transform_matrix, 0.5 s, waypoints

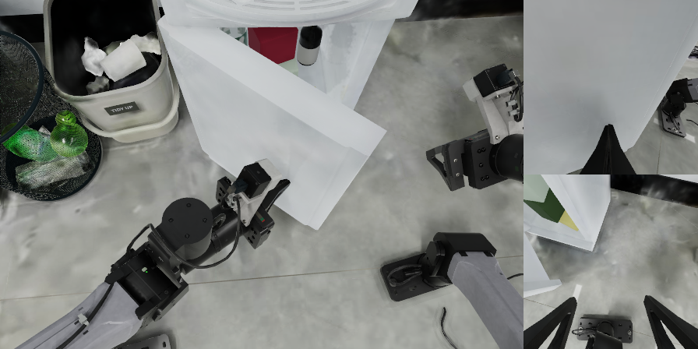R 164 -321 246, 58 4 -82, 6 -100 0, 89. L 188 -48 214, 35 -91 -22, -93 -37 3, 0. Camera 24 34 745, 34 -10 -94, -28 -96 0
right matrix: 0.815 0.064 0.576 0.164 0.053 -0.998 0.036 -0.321 0.577 0.001 -0.817 0.246; gripper: 0.089
left matrix: 0.110 -0.929 0.353 0.188 -0.196 -0.369 -0.909 -0.048 0.974 0.030 -0.222 0.214; gripper: 0.000

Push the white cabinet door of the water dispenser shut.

right matrix: 0.807 0.060 0.587 0.166 0.050 -0.998 0.034 -0.321 0.588 0.002 -0.809 0.249
left matrix: -0.034 -0.862 0.505 0.244 -0.059 -0.503 -0.862 -0.099 0.998 -0.059 -0.034 0.252
